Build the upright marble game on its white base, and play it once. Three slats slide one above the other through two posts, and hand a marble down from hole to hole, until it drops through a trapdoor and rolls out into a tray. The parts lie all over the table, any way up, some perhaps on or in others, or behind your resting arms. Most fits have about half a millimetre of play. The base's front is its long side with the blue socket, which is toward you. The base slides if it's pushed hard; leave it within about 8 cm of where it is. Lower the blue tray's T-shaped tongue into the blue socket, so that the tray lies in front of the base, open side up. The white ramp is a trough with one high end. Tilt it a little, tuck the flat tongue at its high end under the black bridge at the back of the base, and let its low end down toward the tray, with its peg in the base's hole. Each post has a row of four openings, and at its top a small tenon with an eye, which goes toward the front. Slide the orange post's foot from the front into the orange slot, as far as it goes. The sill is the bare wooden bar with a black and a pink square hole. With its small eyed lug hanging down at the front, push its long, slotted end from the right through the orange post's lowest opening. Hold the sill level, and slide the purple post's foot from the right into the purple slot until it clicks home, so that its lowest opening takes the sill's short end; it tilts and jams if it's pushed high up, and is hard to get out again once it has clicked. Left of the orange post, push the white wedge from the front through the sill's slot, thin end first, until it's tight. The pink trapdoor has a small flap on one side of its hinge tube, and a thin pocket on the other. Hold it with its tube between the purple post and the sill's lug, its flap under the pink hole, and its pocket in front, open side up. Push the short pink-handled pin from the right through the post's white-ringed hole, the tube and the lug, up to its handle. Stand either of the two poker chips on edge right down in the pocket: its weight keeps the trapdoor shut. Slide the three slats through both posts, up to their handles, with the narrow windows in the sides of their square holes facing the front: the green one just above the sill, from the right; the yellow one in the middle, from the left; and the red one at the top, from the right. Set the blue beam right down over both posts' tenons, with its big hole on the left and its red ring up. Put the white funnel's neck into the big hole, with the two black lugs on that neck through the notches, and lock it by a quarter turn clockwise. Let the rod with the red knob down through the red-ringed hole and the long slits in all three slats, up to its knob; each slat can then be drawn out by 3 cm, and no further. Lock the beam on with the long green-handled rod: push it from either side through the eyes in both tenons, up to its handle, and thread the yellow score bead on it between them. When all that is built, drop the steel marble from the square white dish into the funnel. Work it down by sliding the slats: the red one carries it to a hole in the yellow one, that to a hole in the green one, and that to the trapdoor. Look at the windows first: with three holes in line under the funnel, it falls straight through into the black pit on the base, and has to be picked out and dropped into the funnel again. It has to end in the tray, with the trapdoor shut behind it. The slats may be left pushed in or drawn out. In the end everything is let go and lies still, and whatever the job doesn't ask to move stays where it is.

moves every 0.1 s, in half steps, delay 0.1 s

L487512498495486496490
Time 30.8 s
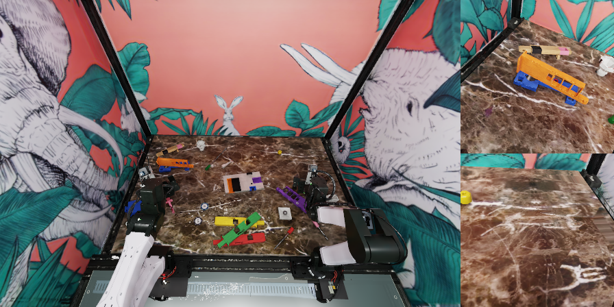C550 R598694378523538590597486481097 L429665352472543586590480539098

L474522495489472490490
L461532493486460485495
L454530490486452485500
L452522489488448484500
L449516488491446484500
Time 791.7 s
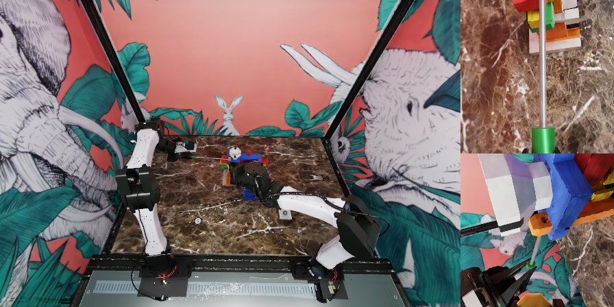C550 R501662370444533576508593465021 L455672388564575517494527404015

R524530497487506498490 L521494497
R500500500500500500490 L500500500500500500490
R500500500 L500500500
hold
hold
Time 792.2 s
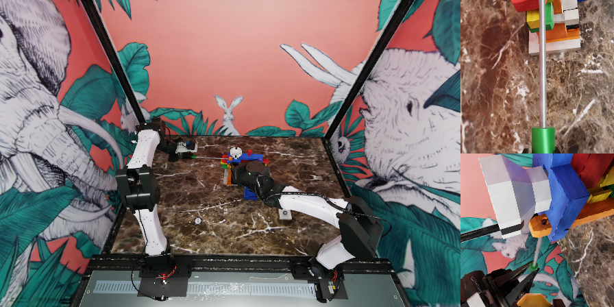C550 R502662371445533577506593464021 L456672388564575518495527404015

hold
R500504500
R500504500
R500504500
R500506500
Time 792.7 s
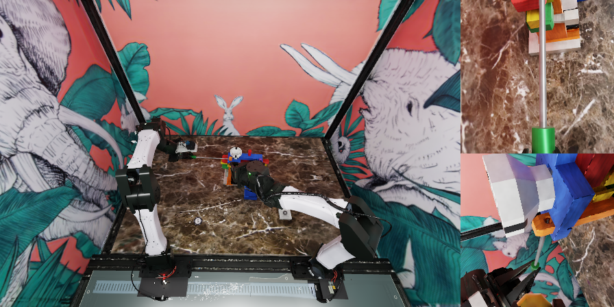C550 R502662371444533576506593465021 L456672388564575518495527404015

R500506500 L499496498504500502490
R500506500 L498494497505498504490
R500506500 L497490495506498506490
R502506499 L496488493507496508490
R502506499 L496488493505496509490
R502506499 L496488493505496509490
R500506500 L496490493504496507490
R500506500 L496490493504496507490
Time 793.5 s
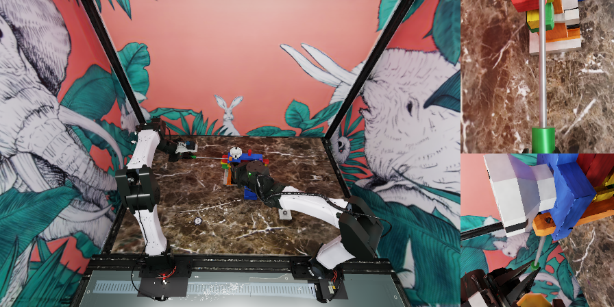C550 R502662371444532576506593465021 L456672388564575518495528404015

R500506500 L496490493504496507490
R500506500 L494490494504498507490
R500506500 L494490494504498507490
R500506500 L496490493504498507490
R502506499 L495490496504498507490
R500506500 L495490496504498507490
R500506500 L495488496506498506490
R502506499 L495488496506498506490
R502506499 L495488496506498506490
R500506500 L495490496504498507490
R500506500 L495490496504498507490
R500506500 L495490496504498507490
R500506500 L495490496504498507490
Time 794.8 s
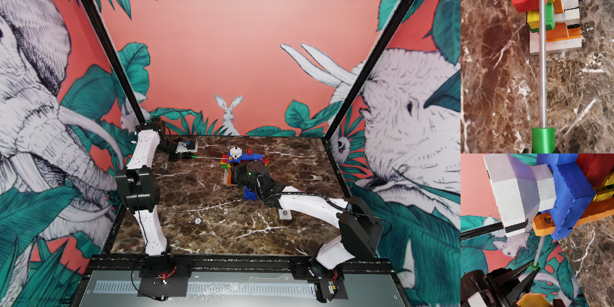C550 R502662371444532576506593465021 L456671388563575519495528404015

R502506499 L495490496504496507490
R500506500 L494492494503496505490
R500506500 L492492495503496505490
L491494493503498505490
L492492495503498505490
L492492495503498505490
L492492495503498505490
L492494495503498505490
R505504501496502500490 L493490492503496505490
R511506503496504500490 L495488491502496508490
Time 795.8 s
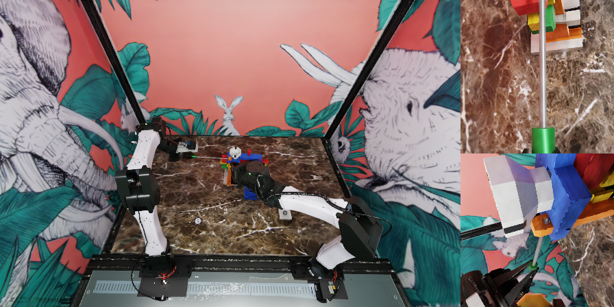C550 R502662371444533576506593465021 L456671388563575520495529404015

R515508503494506501490 L498490492501496506490
R521510504491506501490 L501492495501496506490
R525508504491508501490 L504494495
R526506505490508503490 L508496493
R526504501490508503490 L510496494
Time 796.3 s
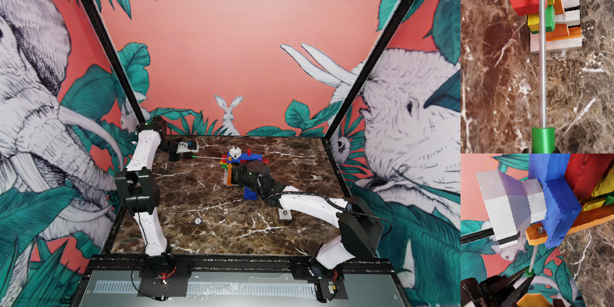C550 R504664372446534577506593463021 L457670387561577520495529404015

R528500500490508503490 L509496495
R528496500491506505490 L510496497
R528494500493506504490 L511498496
R528494500493506504490 L513498495
R525496499491506505490 L513498495
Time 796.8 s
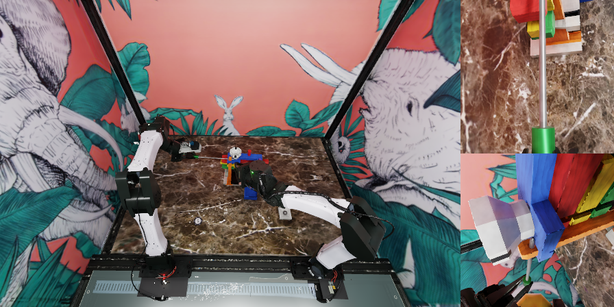C550 R508665373448537577504591459021 L460670387561577520496529404015

R525496499491506505490 L511498496
R527496498491508505490 L511498496
R527498498490508503490 L513498495
R527498498490506503490 L513498495
R522496498493506504490 L510498497
